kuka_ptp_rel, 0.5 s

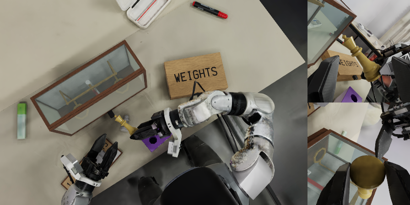R joints -42 -49 25 -32 -34 -30 38, 227 33 184, 25 90 -37, -25 42 87, 31. L joints -10 39 33 -25 -92 69 -27, 241 103 206, 47 -88 8, -68 -30 67, 49. Camera 151 26 952, 15 -10 -98, -54 -84 0

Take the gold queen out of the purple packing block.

R: PTP_REL {A1 -1.70, A2 1.33, A3 -1.24, A4 1.25, A5 -21.56, A6 -8.79, A7 -14.38}
R: GRIP(24.3)
L: PTP_REL {A1 -0.05, A2 -0.06, A3 0.00, A4 0.00, A5 0.05, A6 0.03, A7 -0.04}
L: GRIP(48.3)
